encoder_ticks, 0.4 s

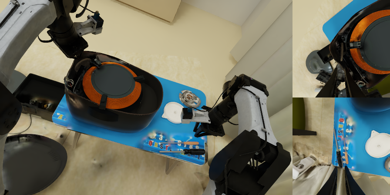R joints -13 121 112 -90 -8 -110, 366 -290 129, -12 17 -98, 99 12 -10, 19. L joints -4 119 131 -83 5 30, 452 183 234, 32 -11 -94, -55 -83 -9, 19. Camera 2 1 700, 61 -11 -78, 16 -95 26
1898,3428,3320,1026,1962,792,19,2002,3400,3535,1105,2109,2385,19

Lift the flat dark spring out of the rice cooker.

1899,3414,3304,1030,1945,798,19,1999,3415,3540,1123,2107,2412,18
